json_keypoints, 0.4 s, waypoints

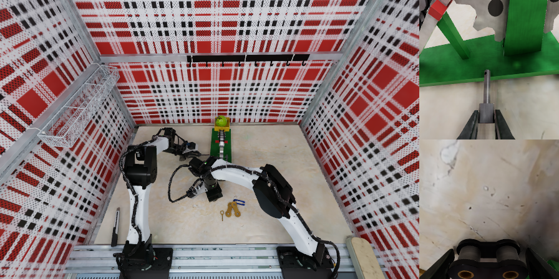R 267 52 17, 0 -1 -100, 93 38 -1, 81. L 474 128 48, 6 -87 -48, -97 7 -25, 18. Camera -50 52 806, 64 0 -77, -1 -100 -1
{"right": {"points": [267.2, 53.4, 136.9, 220.3, 32.7, 17.2, 313.5, 70.9, 16.5]}, "left": {"points": [466.3, 232.4, 105.6, 455.6, 128.9, 43.0, 492.0, 126.4, 52.2]}}

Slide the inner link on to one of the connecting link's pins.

{"right": {"points": [263.9, 53.6, 133.4, 217.9, 34.1, 13.5, 310.2, 70.7, 13.2]}, "left": {"points": [466.0, 232.4, 105.9, 463.2, 128.5, 44.8, 485.1, 127.1, 50.3]}}
